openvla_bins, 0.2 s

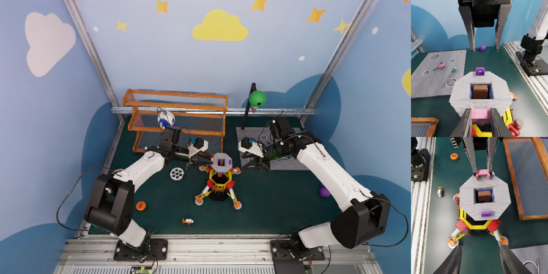R 155 98 752, -72 37 59, 11 -77 63, 45. L 19 93 775, 96 21 20, -5 80 -60, 24. Camera 882, 2 -64 -77

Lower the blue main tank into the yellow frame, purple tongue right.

128 128 128 128 128 129 125 128 131 131 127 128 128 27
